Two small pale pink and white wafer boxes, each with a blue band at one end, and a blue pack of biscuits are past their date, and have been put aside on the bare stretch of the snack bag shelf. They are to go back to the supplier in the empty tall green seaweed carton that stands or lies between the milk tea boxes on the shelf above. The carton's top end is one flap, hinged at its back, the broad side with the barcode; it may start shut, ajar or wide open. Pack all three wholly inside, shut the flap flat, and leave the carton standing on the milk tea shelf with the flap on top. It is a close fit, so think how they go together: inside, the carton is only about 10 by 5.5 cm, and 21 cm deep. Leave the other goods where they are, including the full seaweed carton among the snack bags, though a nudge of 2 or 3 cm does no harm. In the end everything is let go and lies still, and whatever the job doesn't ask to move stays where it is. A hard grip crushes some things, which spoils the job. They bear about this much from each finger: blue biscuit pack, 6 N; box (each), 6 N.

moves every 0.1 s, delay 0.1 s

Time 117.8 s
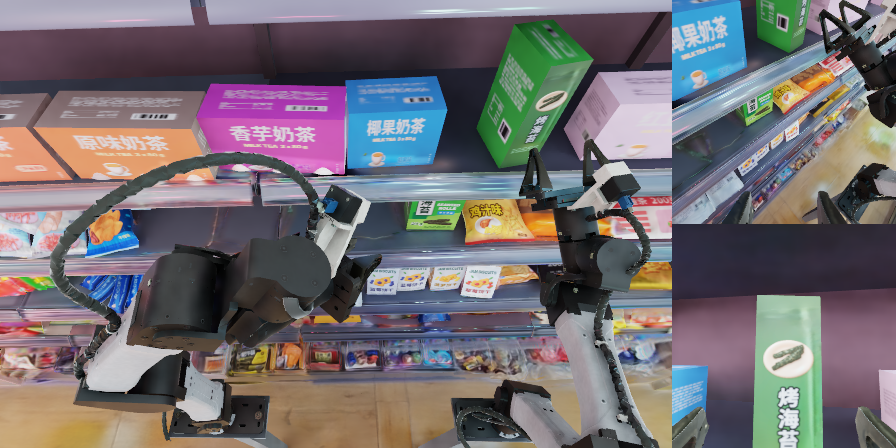C555 R587608365485445582598499518092 L509608315564543563573491432040

hold
hold
hold
hold
hold
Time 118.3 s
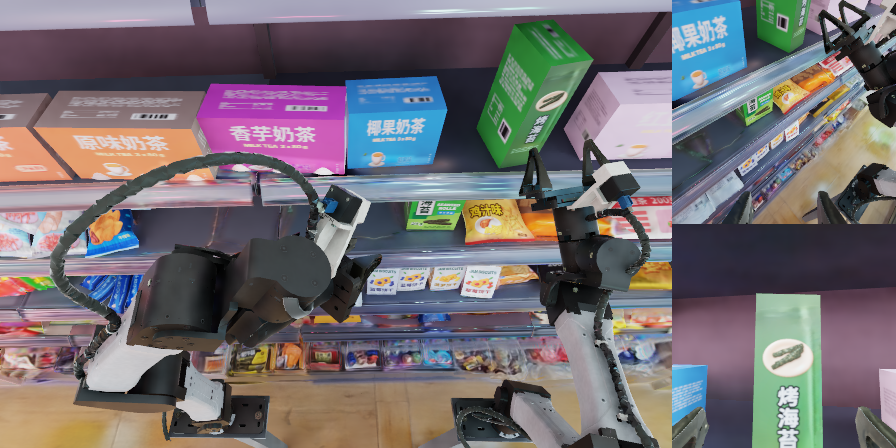C555 R587608365485445582598499518092 L509608315564543563573491432040

hold
hold
hold
hold
hold
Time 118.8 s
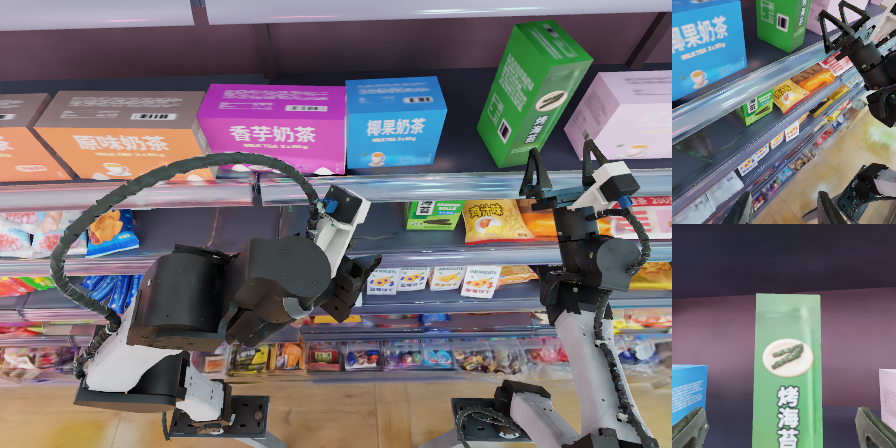C555 R587608365485445582598499518092 L509608315564543563573491432040

done
